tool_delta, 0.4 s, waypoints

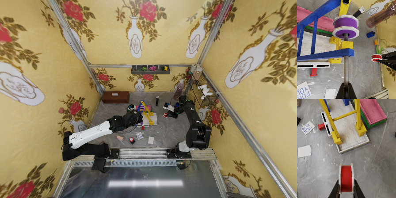R 174 709 417, -59 79 14, 34 10 93, 20. L -63 638 353, 45 65 62, 82 -58 1, 6. Camera 893, 0 76 65, 100 1 0

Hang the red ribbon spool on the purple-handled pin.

R651497520519539474480 L500500500500500500494
